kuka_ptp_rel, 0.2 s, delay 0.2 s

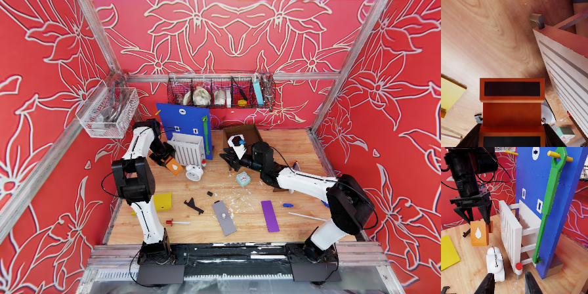R joints 40 92 56 26 -20 -4, 344 49 256, 51 85 -16, 86 -51 0, 29. L joints 7 113 102 -78 11 -44, 380 321 151, 6 -20 -98, 78 -60 17, 54. Camera -153 63 862, 66 0 -75, -1 -100 -1

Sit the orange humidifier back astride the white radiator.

R: GRIP(29.9)
L: PTP_REL {A1 -1.14, A2 -2.14, A3 -0.28, A4 0.83, A5 -0.67, A6 5.65}
L: GRIP(13.4)
